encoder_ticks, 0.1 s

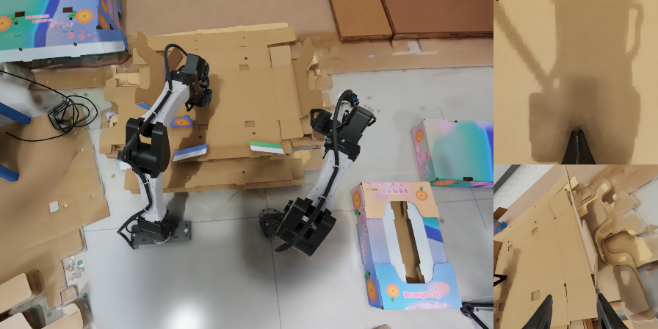R joints -36 63 49 -27 -38 9, 311 -327 230, 84 15 -51, -16 -84 -51, 41. L joints -19 120 103 -51 1 0, 467 64 114, 35 -13 -93, -34 -94 0, 0. Camera -151 -29 1017, 36 -6 -93, -8 -100 3
1638,2767,2611,1736,1618,2145,41,1827,3417,3216,1470,2058,2052,0

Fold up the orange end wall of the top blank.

1615,2961,2814,1590,1567,1896,37,1822,3426,3221,1459,2052,2048,0
